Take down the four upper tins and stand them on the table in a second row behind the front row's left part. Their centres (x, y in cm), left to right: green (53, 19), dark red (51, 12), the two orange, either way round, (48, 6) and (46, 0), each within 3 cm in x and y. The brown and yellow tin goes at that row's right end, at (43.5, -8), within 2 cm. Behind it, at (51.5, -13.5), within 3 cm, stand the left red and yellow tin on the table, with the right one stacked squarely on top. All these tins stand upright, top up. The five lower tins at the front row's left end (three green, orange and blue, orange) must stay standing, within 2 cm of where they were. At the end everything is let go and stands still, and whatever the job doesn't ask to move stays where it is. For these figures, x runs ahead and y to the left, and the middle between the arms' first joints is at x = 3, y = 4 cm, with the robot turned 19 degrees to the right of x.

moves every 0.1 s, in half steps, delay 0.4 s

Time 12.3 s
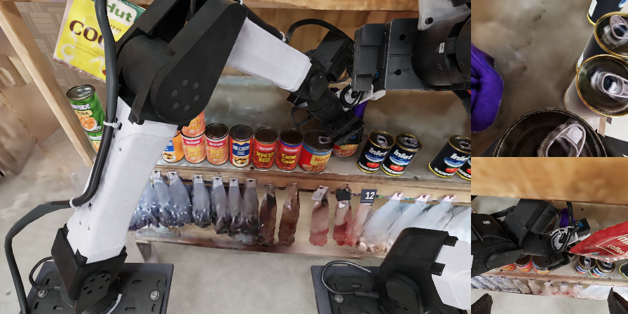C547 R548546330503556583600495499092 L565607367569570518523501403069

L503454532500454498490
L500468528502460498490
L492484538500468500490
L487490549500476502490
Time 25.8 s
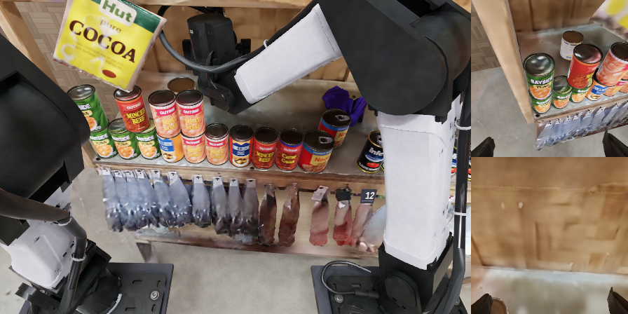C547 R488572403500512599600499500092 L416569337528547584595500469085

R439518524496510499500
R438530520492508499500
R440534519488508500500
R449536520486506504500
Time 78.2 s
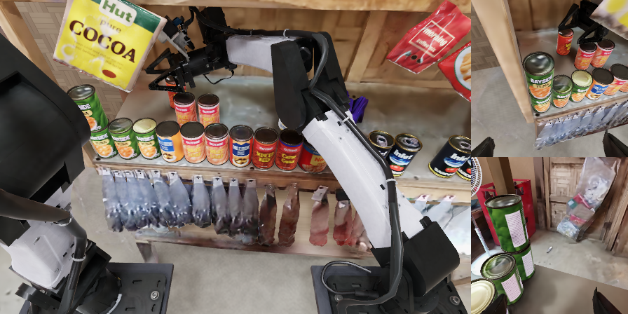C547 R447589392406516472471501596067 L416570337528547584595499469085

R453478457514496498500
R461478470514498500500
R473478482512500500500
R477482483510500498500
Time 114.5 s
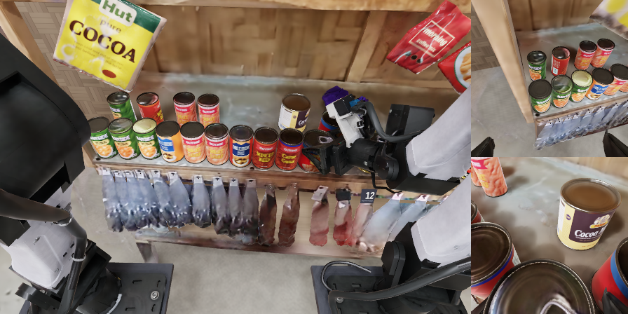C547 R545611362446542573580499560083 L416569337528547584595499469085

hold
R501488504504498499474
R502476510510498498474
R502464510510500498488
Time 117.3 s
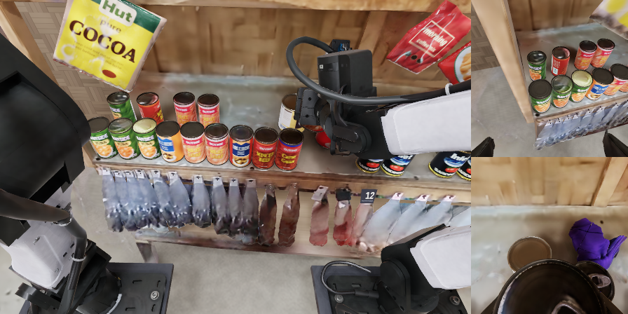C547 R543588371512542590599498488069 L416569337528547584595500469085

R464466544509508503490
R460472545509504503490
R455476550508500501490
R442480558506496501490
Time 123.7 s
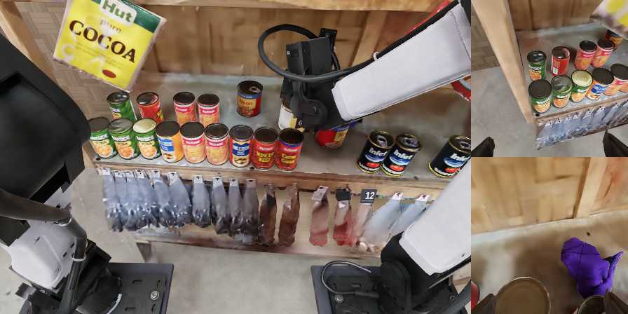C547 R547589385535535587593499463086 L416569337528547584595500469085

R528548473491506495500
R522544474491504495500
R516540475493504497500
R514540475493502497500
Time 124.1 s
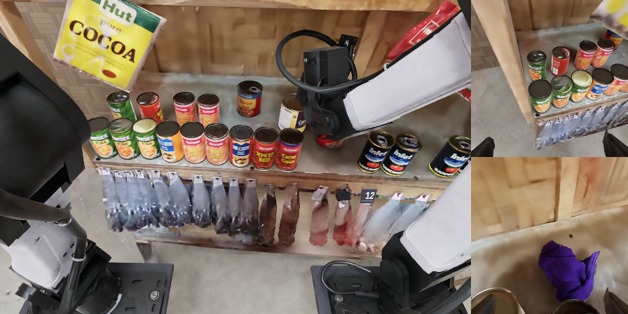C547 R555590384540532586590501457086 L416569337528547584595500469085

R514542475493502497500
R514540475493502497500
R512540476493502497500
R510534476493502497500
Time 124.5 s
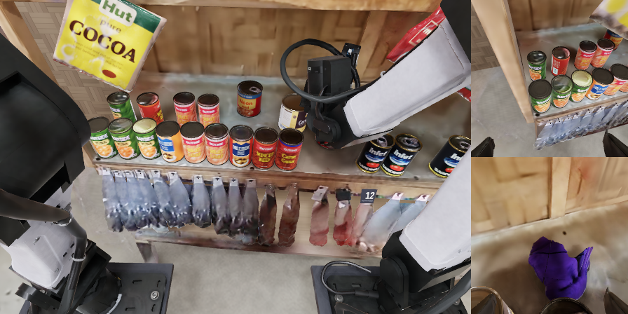C547 R558593383543532585589500455086 L416569337528547584595500469085

R508530476491500497500
R507524479493500497500
R505522479494500499500
R505522479494500499500
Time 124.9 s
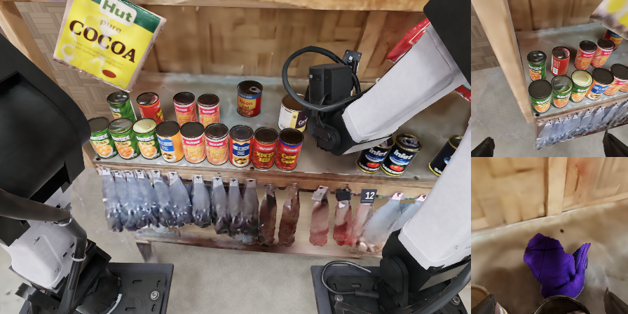C547 R559597383544531584589500454086 L416569337528547584595500469085

R505522477494500499500
R503516483
R501506492
hold
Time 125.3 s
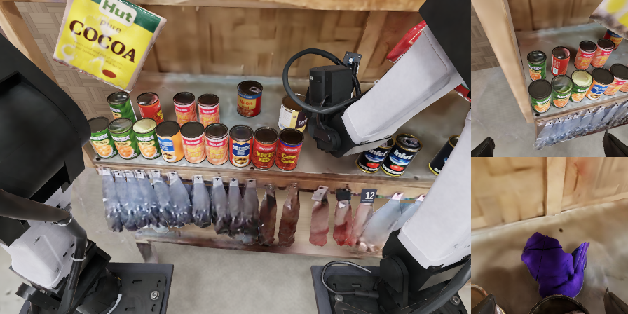C547 R560598382544531584589499454086 L416569337528547584595500469085

hold
hold
hold
R498496500
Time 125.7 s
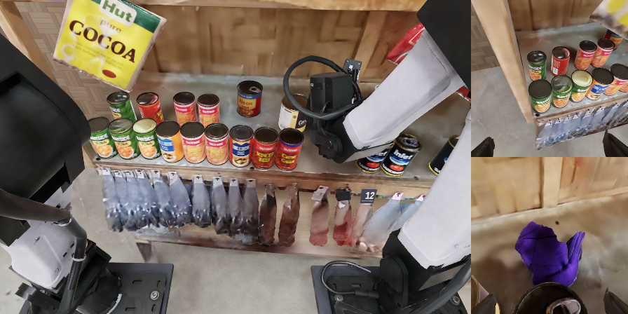C547 R561600380545533583589497454086 L416569337528547584595500469085

hold
R498496500
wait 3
R502516498
R503530495500502498500
R503538493
R501550492491500495500
R497542494
R495544495493498497500
R495538495493498497500
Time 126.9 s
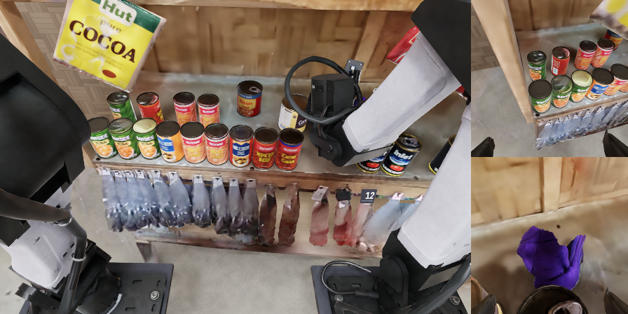C547 R561601380545531584588499453086 L416569337528547584595500469085

R495534497493500497500
R495534497495500497500
R497534496
R499536496493500497500
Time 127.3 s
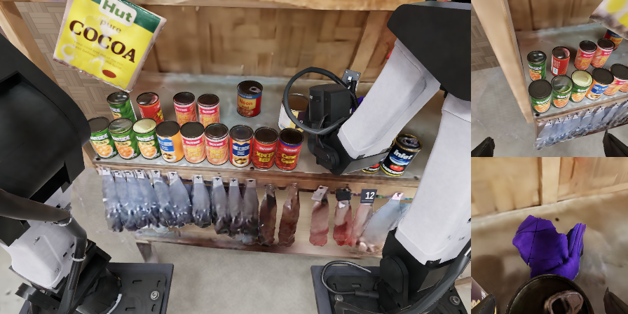C547 R561605380545531584588499453086 L416569337528547584595500469085

R499534494493500497500
R497528496493500497500
R497522496493500497500
R497518496493500497500
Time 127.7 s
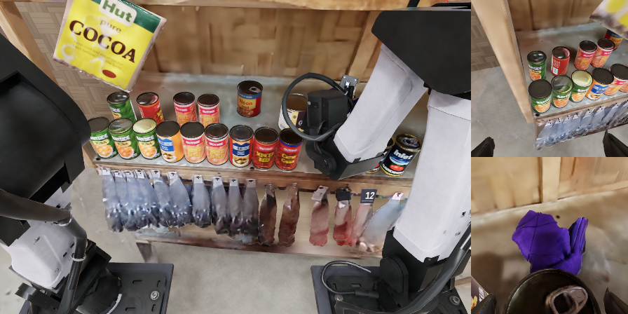C547 R560607380545530584588500453086 L416569337528547584595500469085

R497518496
R497518496
R497518496
R498514498
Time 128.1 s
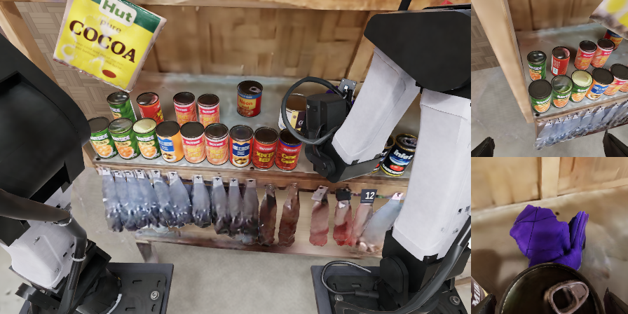C547 R561610380545530584588499453086 L416569337528547584595500469085

R500508498
R500504500
hold
hold
hold
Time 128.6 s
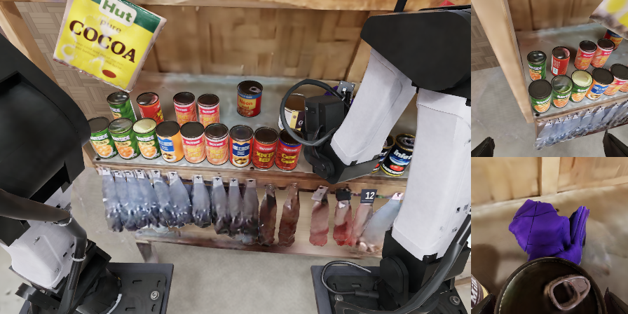C547 R560611379545531583588498453086 L416569337528547584595500469085

hold
hold
R496478513509500503471
R492456524517500505471
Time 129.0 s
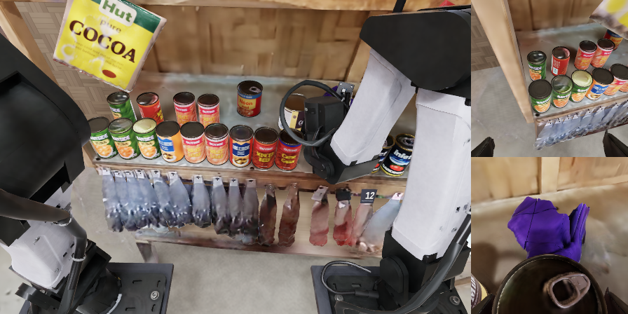C547 R560612379546532583588497453086 L416569337528547584595500469085

R492442524517500505487
R492426524517500505488
R500416512515498506488
R509410503515498506488
R503396508517496507490
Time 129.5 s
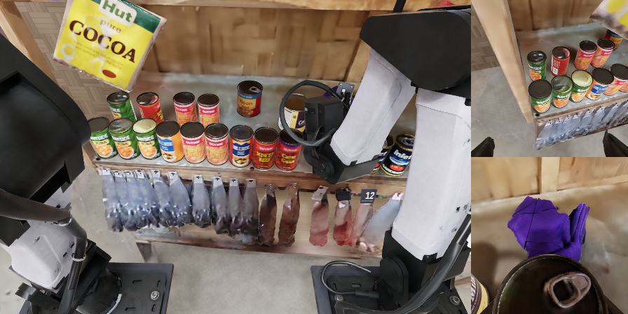C547 R560612379546532583588497453070 L416569337528547584595500469085

R500392510517492507490
R486380514517486507490
R473368518519480505490
R450360532523474505490
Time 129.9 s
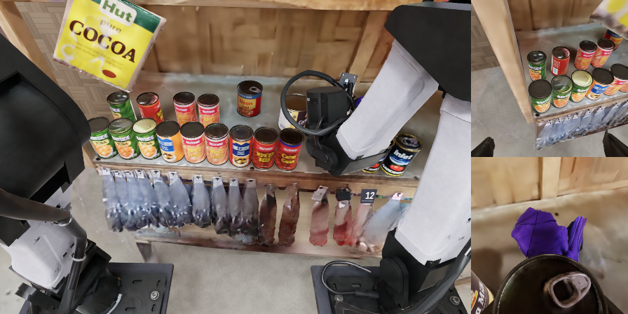C547 R560605378545533583589496454070 L416569337528547584595500469085

R432356545525470504490
R417384553521468503490
R412408556517468503490
R413426554512470502490
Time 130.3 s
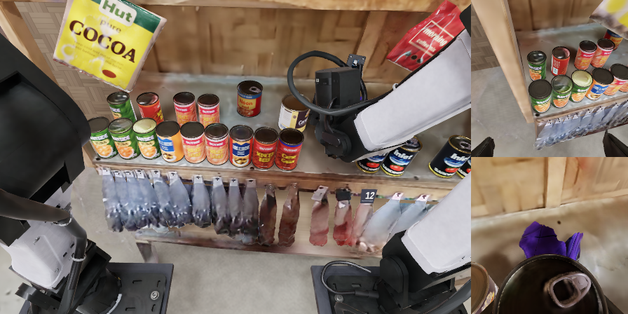C547 R559595377540534585591497459070 L416569337528547584595500469085

R414442556510472502490
R412446556510472502490
R412444558510474502490
R434444545512480502490
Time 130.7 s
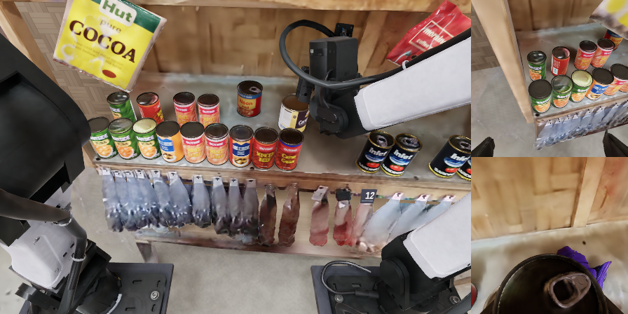C547 R548583384527531591596499472070 L416569337528547584595500469085

R434444545513480504490
R431446549513480504490
R416444560513476504490
R434446545513480504490
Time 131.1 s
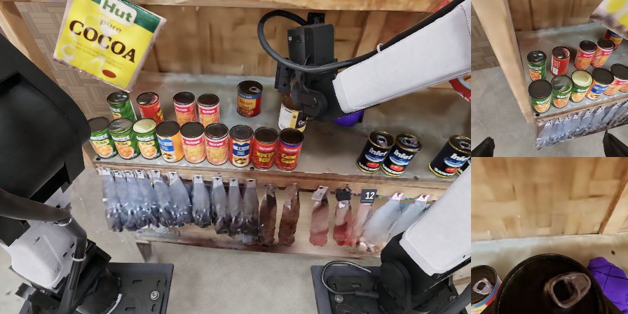C547 R536582391516532593599498483070 L416569337528547584595500469085

R434450547513480504490
R429450552513480504490
R424450556513478504490
R424458554513478504490
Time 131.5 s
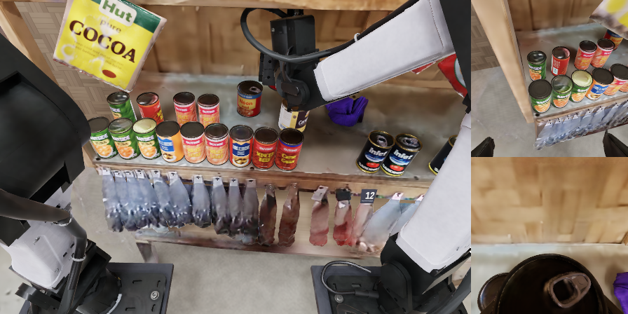C547 R526581398509531595600498492070 L416569337528547584595500469085

R428466558511480504490
R446464545511484504490
R465480532509488505490
R480486525509490503490
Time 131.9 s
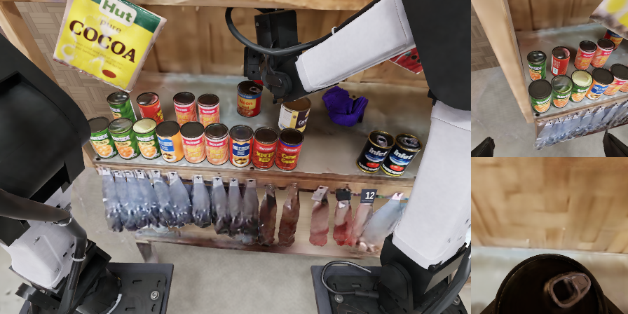C547 R517581404501531595600498499070 L416569337528547584595500469085

R482492527507492503490
R485486523509494505490
R485472519511494506490
R486468514513494506490
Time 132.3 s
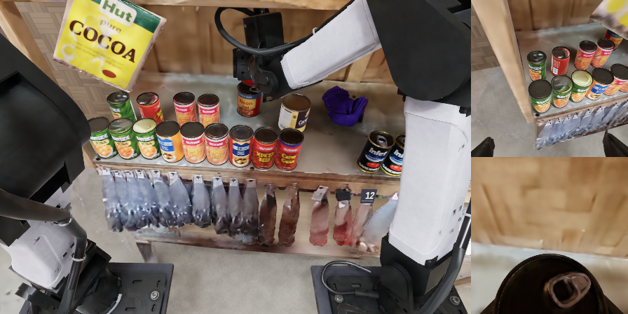C547 R511586409497534594600497505070 L416569337528547584595500469085

R488474514511494504490
R492478511509494505490
R491484507507494503490
R491490505507494503490
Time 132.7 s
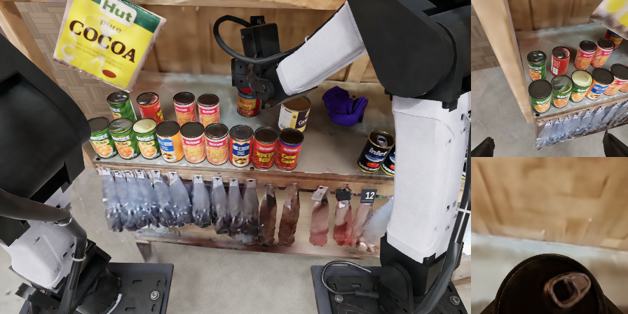C547 R510592410496536593600496506070 L416569337528547584595500469085

R493496505504494501490
R494494503504494501490
R494494503504496501490
R494494503504494501490
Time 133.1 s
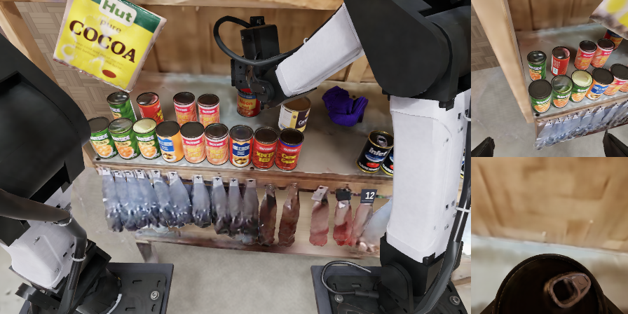C547 R510592410495535594600497506070 L416569337528547584595500469085

R494494503
R494494503
R494494503
R496494501
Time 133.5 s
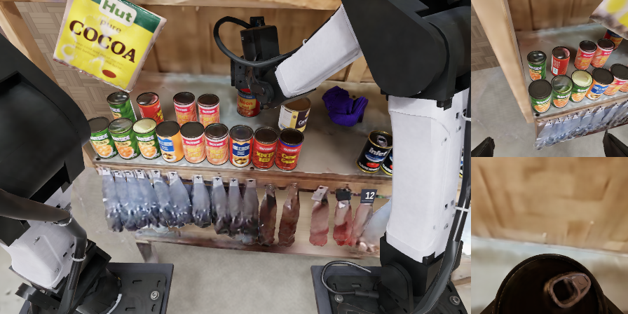C547 R510592411495534594600497506070 L416569337528547584595500469085

R496494501
R498494500
R498494500
R500494500
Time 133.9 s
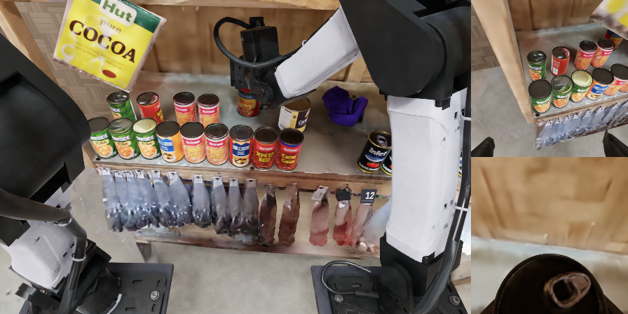C547 R509592411494533594600497507070 L416569337528547584595500469085

R500496500
R502496500
R502496500
R502496500
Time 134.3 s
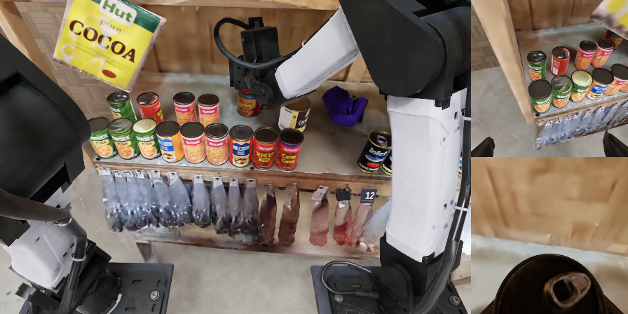C547 R509592411492533594600497509070 L416569337528547584595500469085

R500496500
R502496500
R499468504505502503523
R495442507511502506523
R496420503511502506514
R498402498511502506500
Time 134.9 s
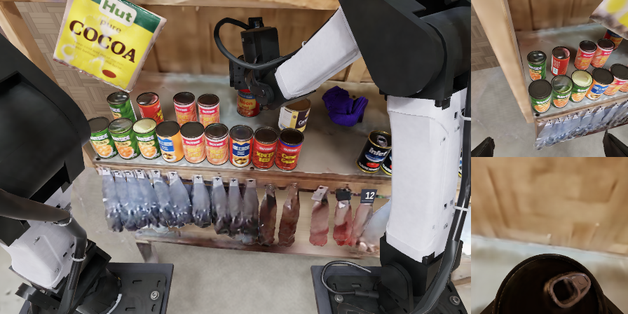C547 R509592411492533594600497509070 L416569337528547584595500469085

R504414485507502505500
R506434477502502502500
R509458464498504500500
R511476454496506501500
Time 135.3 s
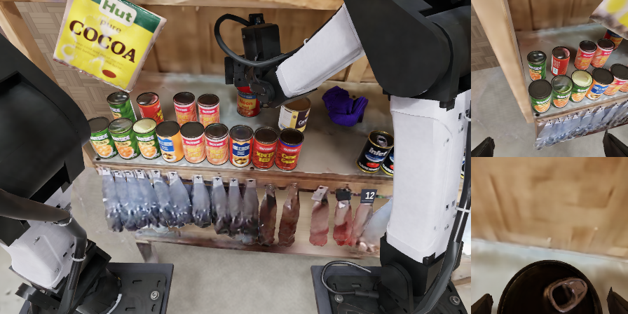C547 R509588411492531595600498509091 L416569337528547584595500469085

R525500439492510499500
R540518433488514500500
R557530438480520499500
R568534445476522500500
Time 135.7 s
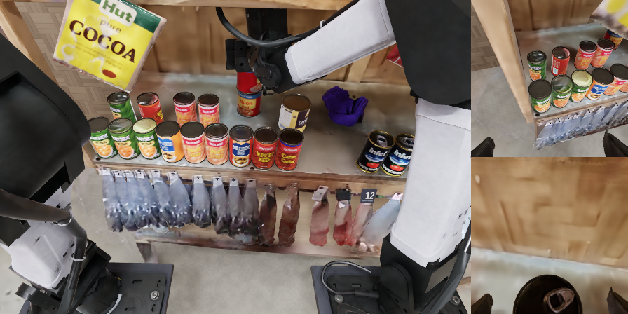C547 R509578407491529595600499509091 L416569337528547584595500469085

R566528455478522503500
R568532459476522504500
R575538462472524504500
R564532470476522504500
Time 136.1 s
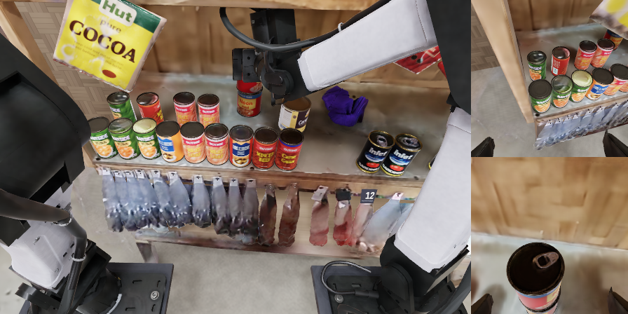C547 R514580398495535593600498506091 L416569337528547584595500469085

R553532479479520505500
R544532485479516505500
R537528488481514505500
R523522494485510506500
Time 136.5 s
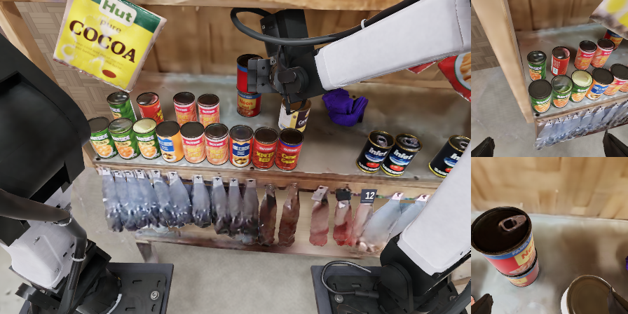C547 R524587390503551586600497498091 L416569337528547584595500469085

R516520498489506506500
R512518500490506504500
R512520500490506502500
R510524498488504502500
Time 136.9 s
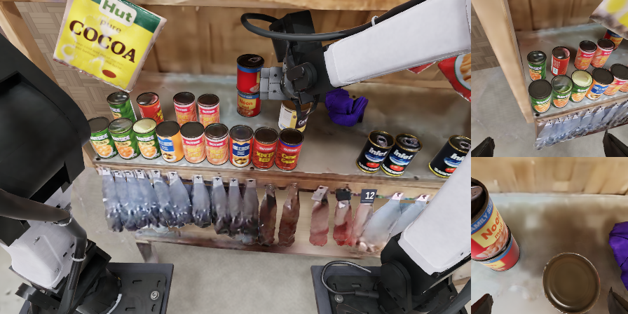C547 R531592387509560579600497491091 L416569337528547584595500469085

R512526500488504502500
R510528500488504500500
R510528498488506500500
R508522501490504500500
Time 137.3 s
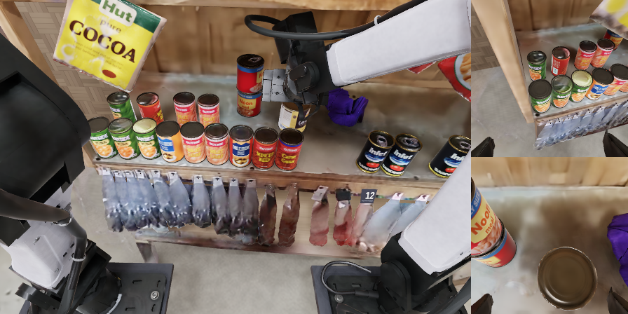C547 R532594386509563577599498489091 L416569337528547584595500469085

R507514503494504501500
R505508505496504501500
R505508503496504501500
R505508503496504501500
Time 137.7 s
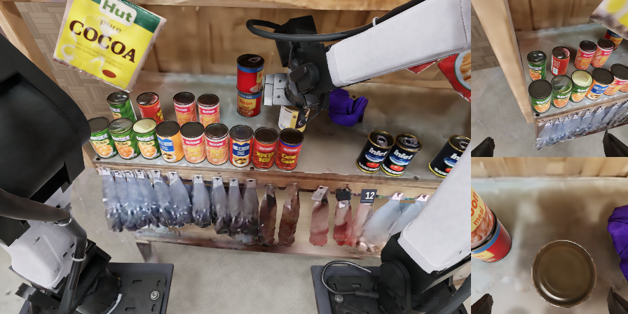C547 R533597385510566574599498489091 L416569337528547584595500469085

R505508503496504501500
R505506503
R503500506
R501496504
hold
